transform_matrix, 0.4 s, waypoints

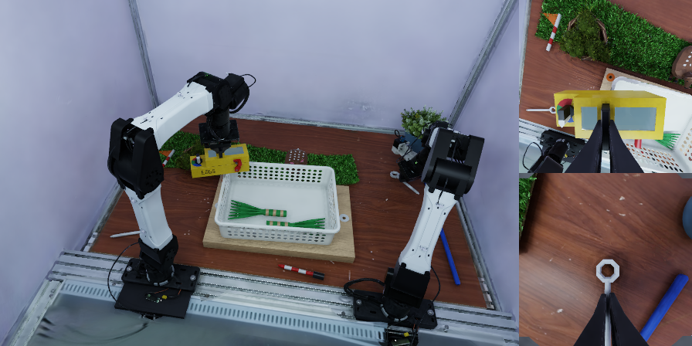R 454 -384 35, 29 18 -94, 49 -87 -2, 8. L 299 200 217, 26 9 -96, 33 -94 0, 10. Camera -440 -13 882, 70 9 -71, 15 -99 1
right matrix: 0.825 0.486 0.288 0.454 0.452 -0.874 0.181 -0.384 0.339 -0.020 -0.940 0.035; gripper: 0.008
left matrix: 0.909 0.328 0.258 0.299 0.316 -0.945 0.088 0.200 0.272 0.001 -0.962 0.217; gripper: 0.010

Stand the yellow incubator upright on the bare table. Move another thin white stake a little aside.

right matrix: 0.373 0.915 0.152 0.449 0.813 -0.401 0.421 -0.359 0.447 -0.033 -0.894 0.051; gripper: 0.000
left matrix: 0.776 0.578 0.253 0.276 0.549 -0.816 0.181 0.327 0.311 -0.001 -0.950 0.217; gripper: 0.000
